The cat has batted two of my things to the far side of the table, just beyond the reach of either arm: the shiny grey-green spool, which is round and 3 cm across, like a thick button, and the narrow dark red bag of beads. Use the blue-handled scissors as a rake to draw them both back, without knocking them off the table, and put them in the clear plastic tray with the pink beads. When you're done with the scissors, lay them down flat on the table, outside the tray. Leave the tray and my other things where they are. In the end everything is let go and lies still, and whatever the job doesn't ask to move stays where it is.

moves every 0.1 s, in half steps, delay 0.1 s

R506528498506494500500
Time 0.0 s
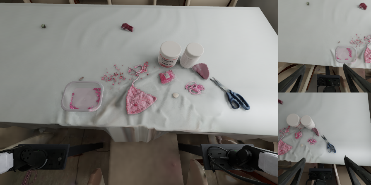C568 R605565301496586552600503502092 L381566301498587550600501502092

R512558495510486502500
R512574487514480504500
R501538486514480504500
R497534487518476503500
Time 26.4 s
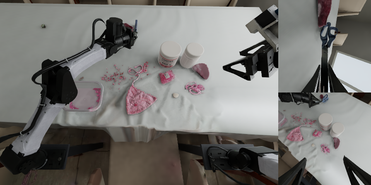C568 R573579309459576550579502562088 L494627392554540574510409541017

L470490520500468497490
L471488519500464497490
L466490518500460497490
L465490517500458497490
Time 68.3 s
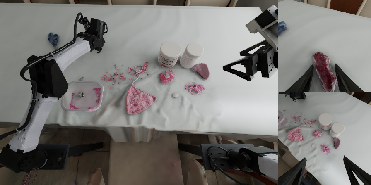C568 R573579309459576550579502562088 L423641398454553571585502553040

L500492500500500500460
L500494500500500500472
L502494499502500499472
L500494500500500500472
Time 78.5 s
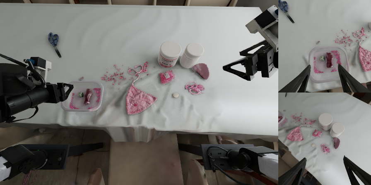C568 R573579309459576550579502562088 L418607301513577563599490492070

L437426512500506506505
L437426512501506507509
L437428512499508508509
L439432512499508508500
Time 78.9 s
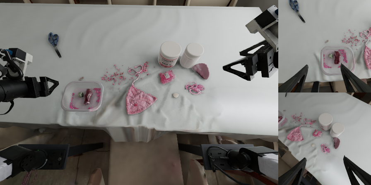C568 R573579309459576550579502562088 L405599301507581558600494496083

L461448512502508506500
L468454511502508506509
L468458509501508504509
L465458508501506504500
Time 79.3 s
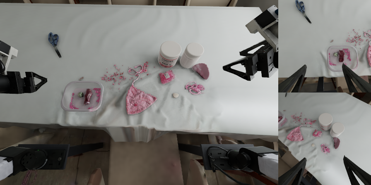C568 R573579309459576550579502562088 L399595302506584555600496496089

L471460509503506503500
L478462508504506505500
L481464508504504505500
L481466505504504505500
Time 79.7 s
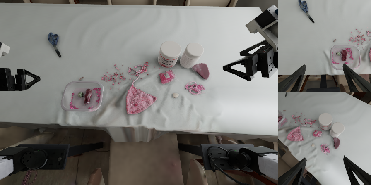C568 R573579309459576550579502562088 L394593302504585552600498495091

L480466507
L480466507504502502500
L482468507
L488472507504504502500
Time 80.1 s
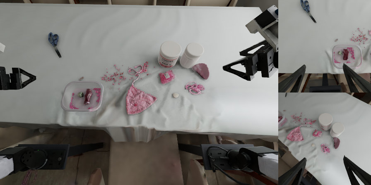C568 R573579309459576550579502562088 L392591302503586551600499496091

L494474505506504500500
L497474505506504500500
L495474507507502502500
L495474507507502502500
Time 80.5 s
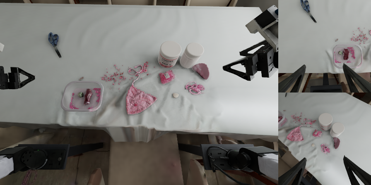C568 R573579309459576550579502562088 L391591302503586550600499495091

L495474507506502500500
L495480504
L498488501
hold
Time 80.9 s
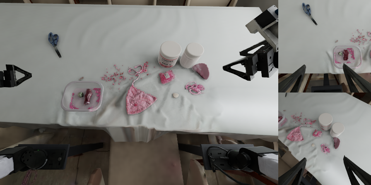C568 R573579309459576550579502562088 L391588303503585552600500494091

hold
hold
hold
hold
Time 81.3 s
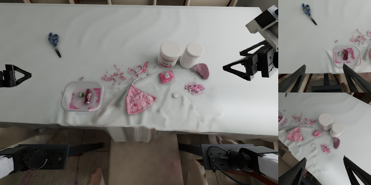C568 R573579309459576550579502562088 L391588303504585552600500494091

hold
hold
hold
hold
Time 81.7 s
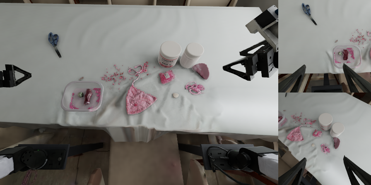C568 R573579309459576550579502562088 L391588303504585552600500494091

hold
hold
hold
hold
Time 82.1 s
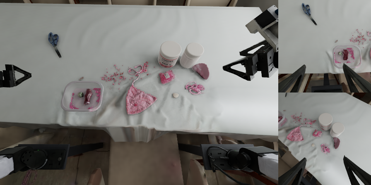C568 R573579309459576550579502562088 L391588303504585552600500494091

hold
hold
hold
hold
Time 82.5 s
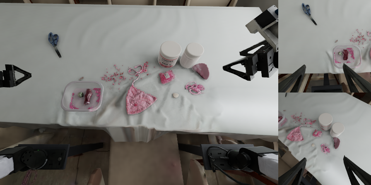C568 R573579309459576550579502562088 L391588303504585552600500494091

done
